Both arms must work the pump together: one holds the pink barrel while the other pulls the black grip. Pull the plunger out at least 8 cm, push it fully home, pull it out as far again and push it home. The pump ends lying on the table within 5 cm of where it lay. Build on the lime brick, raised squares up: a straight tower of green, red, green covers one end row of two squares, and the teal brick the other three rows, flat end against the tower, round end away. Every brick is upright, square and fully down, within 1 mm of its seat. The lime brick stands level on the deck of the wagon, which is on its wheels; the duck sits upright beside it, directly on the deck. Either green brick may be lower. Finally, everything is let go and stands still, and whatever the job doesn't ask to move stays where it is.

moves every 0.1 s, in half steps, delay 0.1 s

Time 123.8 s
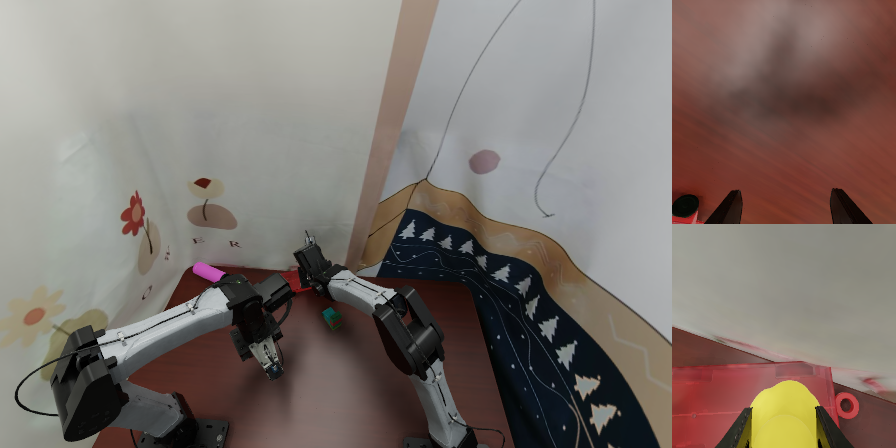C546 R479698390481571568596499528038 L453689321499600500420499441055

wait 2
R502508504
R505512508
R507514509
R505514510
R503514508
R502516506
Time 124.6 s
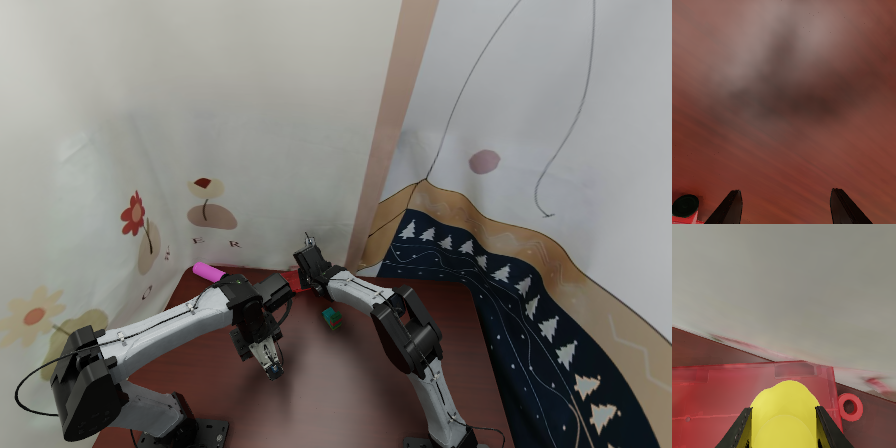C546 R479700390481571568596499527038 L453689321499600500420499441055

R504518504
R506516502
R508514499
R508512499
R508512499
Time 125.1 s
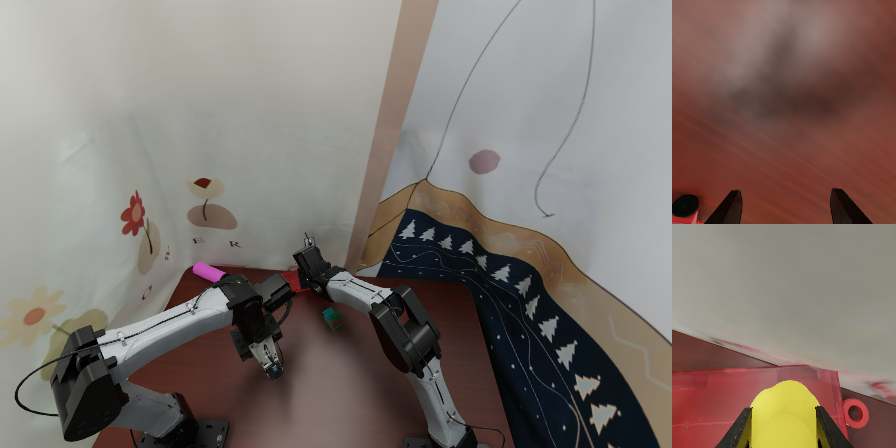C546 R479701391481570568596500527038 L453689321499600500420499441055

R510514499
R510514499
R510514497
R510516497
R508510497
R506506498
